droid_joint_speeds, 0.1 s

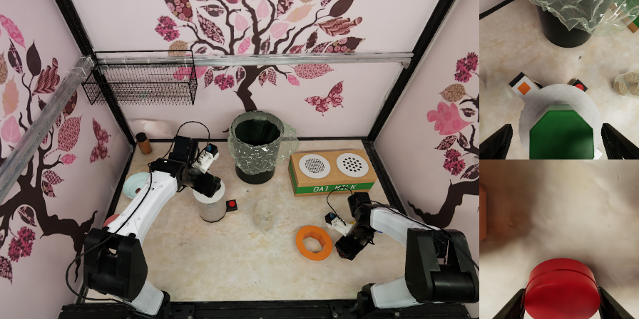R joints -4 84 38 -45 1 -41, 202 -317 17, -1 0 -100, 61 -79 -1, 67. L joints -15 90 78 -45 12 17, 377 170 199, 46 -32 -83, -58 -82 -1, 91. Camera -132 62 905, 65 0 -76, -2 -100 -1

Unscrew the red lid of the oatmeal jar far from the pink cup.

[0.00, 0.00, 0.00, 0.00, 0.00, 0.00, 0.72, 0.00, 0.02, 0.00, 0.02, -0.01, 0.00, 0.00]
